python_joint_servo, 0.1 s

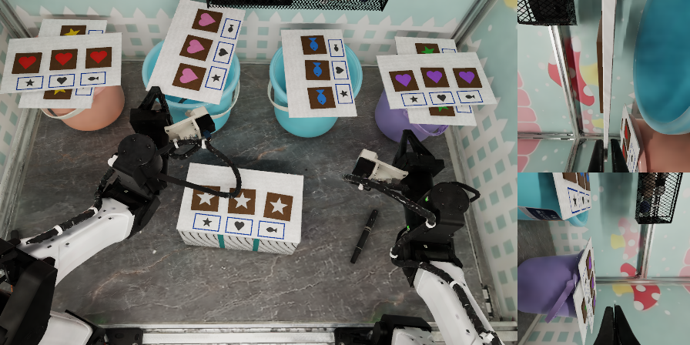R joints -6 63 25 37 -4 -88, 372 -326 244, 100 -2 -1, 1 -1 100, 0. L joints -27 92 47 47 -29 91, 456 172 250, 100 5 4, 4 -1 -100, 2. Camera 3 -1 873, 42 -4 -91, -1 -100 5
right.servo_j([-0.103, 1.106, 0.443, 0.649, -0.073, -1.541])
right.gripper.move(0.000)
left.servo_j([-0.465, 1.610, 0.819, 0.828, -0.502, 1.581])
left.gripper.move(0.002)

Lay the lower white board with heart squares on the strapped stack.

right.servo_j([-0.101, 1.114, 0.442, 0.652, -0.093, -1.551])
left.servo_j([-0.395, 1.535, 0.759, 0.794, -0.171, 1.587])
left.gripper.move(0.000)
